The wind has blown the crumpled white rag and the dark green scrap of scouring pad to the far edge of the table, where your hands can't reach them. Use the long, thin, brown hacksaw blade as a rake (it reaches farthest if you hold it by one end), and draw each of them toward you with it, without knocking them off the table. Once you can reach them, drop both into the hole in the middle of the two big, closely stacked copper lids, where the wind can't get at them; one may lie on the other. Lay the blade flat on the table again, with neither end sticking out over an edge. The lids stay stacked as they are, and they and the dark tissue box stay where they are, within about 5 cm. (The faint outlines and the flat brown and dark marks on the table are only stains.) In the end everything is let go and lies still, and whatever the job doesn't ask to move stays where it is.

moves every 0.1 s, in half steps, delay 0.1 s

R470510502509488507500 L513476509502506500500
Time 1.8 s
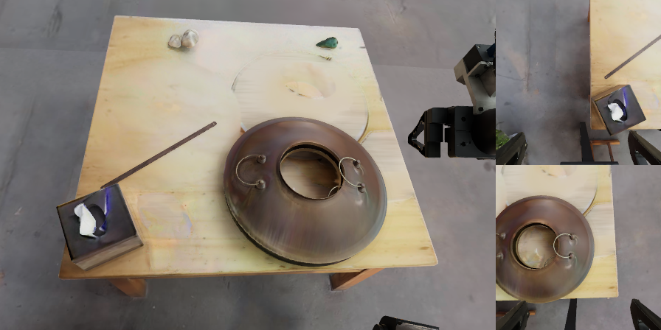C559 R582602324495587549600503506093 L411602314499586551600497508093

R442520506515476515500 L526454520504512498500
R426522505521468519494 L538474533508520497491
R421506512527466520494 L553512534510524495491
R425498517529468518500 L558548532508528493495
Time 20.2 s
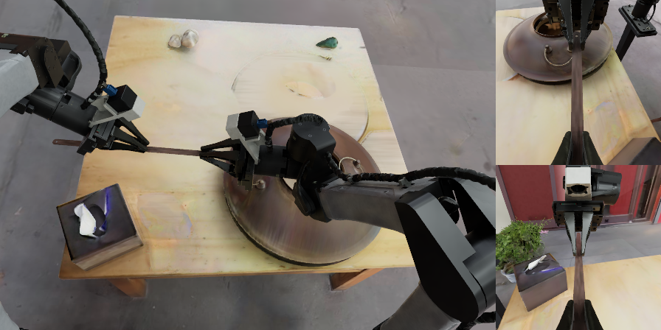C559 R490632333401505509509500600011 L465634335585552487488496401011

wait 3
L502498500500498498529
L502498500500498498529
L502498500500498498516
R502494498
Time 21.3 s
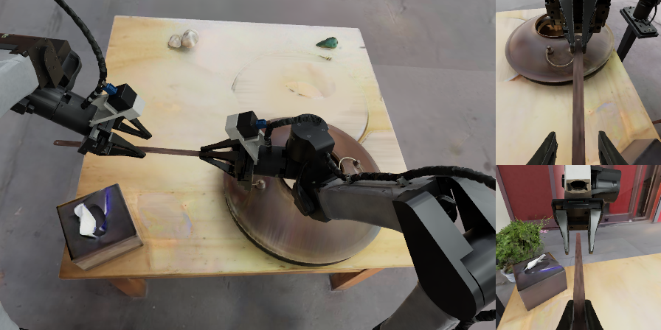C559 R490633333401505510510501600011 L466633336585551488489495401039

R502494500 L484434499
R502494500 L474424496500498502500
R502494500 L465430488494494502500
R502494500 L469442486492494503500
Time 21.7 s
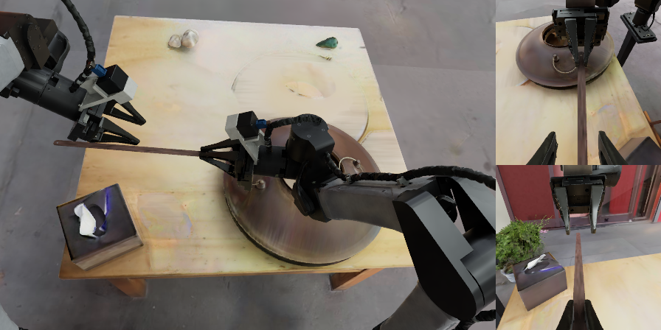C559 R490633333401505510510501600011 L462621338585551492491500400039

R501494510500516496490 L461458481490480505505
R501494520496532494490 L454468471486468505505
R502494528493544490490 L448472468488458507506
R504504530489550489490 L446476476497452510500
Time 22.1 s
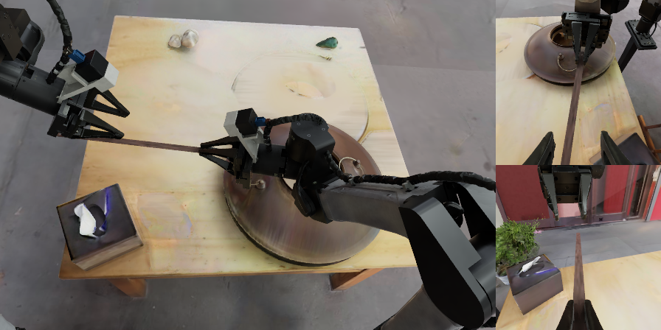C559 R489630335402506519519500598011 L457617334586551500504493400045

R509516535485556487490 L447486486499450512505
R511524539481558485490 L446498496499448514500
R513524541481560485490 L442504502499446514506
R515522543481560487490 L438504506499446516500
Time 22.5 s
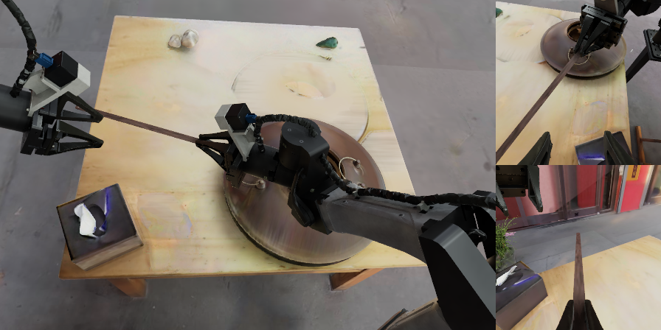C559 R488630338410514542543503590011 L450615329582554519528490405051

R517514545483560487490 L436500507499446516506
R517506547485562489490 L436500507499444516500
R516494549489562491490 L436502505499444516505
R517490547491562491490 L434502503499442516500
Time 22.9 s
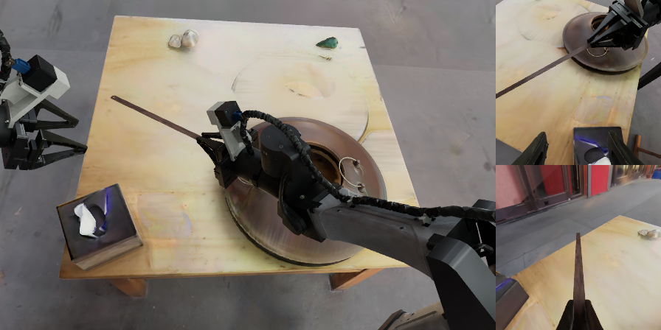C559 R489633343428525565568504574011 L442615326571559539555488417058

R519492547489562491490 L432498505501442518506
R521496547489562491490 L430498503501442518500
R521506535491546493490 L445498510501456516500
R518520531489544491490 L445498510501458514500
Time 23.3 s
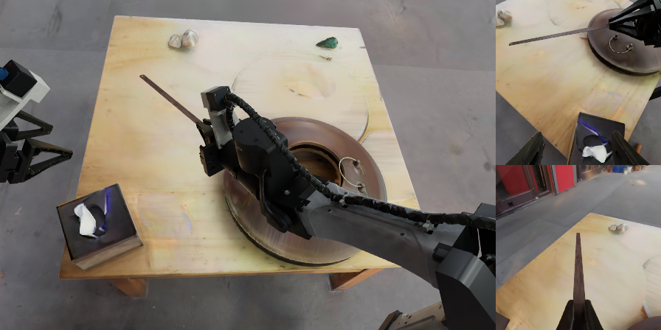C559 R489628348445528578582504557011 L436615324559562551571490431063

R518530527487540491490 L447500510501460514500
R510524527489538491490 L446502506501460514500
R509518519492530495490 L456496507505470514500
R511516517494526494490 L459494509505474514507
